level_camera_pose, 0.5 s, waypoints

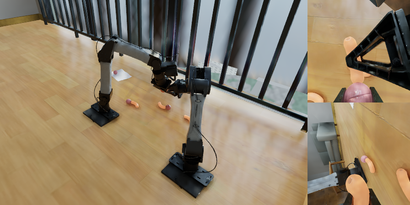R 87 675 1080, -88 32 35, 28 95 -14, 20. L 65 649 1040, 20 88 44, 81 10 -58, 32. Camera 788, 1 58 81, 100 -1 0
R522669520412532535528595486020 L516662510520588544581510442032

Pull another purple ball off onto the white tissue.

R521669520412531535528595486000 L513653504521588544581509443000
